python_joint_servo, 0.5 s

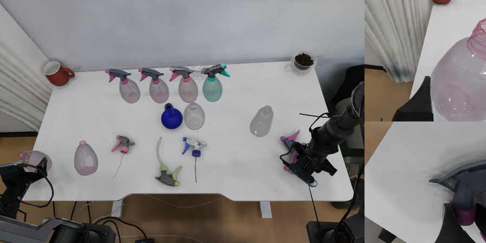R joints -4 131 -39 -83 10 -53, 247 -361 26, 0 -19 -98, 73 67 -13, 29. L joints 77 150 -60 69 -62 -6, 272 633 63, 88 12 -46, 14 -99 0, 75. Camera 2 -1 850, 47 9 -88, 0 -100 -10
right.servo_j([-0.074, 2.283, -0.677, -1.444, 0.176, -0.919])
right.gripper.move(0.029)
left.servo_j([1.342, 2.616, -1.054, 1.208, -1.090, -0.097])
left.gripper.move(0.075)

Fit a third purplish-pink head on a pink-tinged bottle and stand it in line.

right.servo_j([-0.066, 2.059, -0.715, -0.819, 0.348, -1.482])
right.gripper.move(0.000)
left.servo_j([1.322, 2.350, -0.875, 1.303, -1.074, -0.210])
left.gripper.move(0.035)
